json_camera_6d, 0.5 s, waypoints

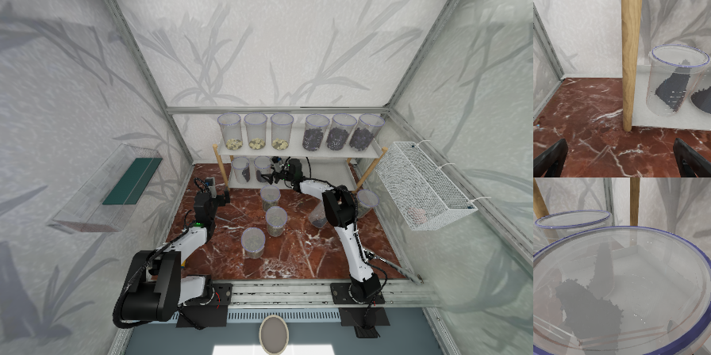R -2 -38 921, -87 -21 44, 46 -66 60, 85. L -241 55 775, -4 -58 81, 100 -3 3, 93. Camera 802, 0 -64 -77
{"right": {"position": [-0.002, -0.038, 0.921], "rotation": [-0.158, -0.722, -0.674, 0.459, -0.658, 0.597], "gripper": 0.085}, "left": {"position": [-0.241, 0.055, 0.775], "rotation": [-0.011, -0.814, -0.580, 0.999, -0.033, 0.028], "gripper": 0.093}}

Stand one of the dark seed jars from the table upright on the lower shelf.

{"right": {"position": [-0.004, -0.035, 0.921], "rotation": [-0.163, -0.729, -0.664, 0.449, -0.655, 0.609], "gripper": 0.045}, "left": {"position": [-0.241, 0.056, 0.775], "rotation": [-0.010, -0.816, -0.577, 0.999, -0.032, 0.028], "gripper": 0.094}}
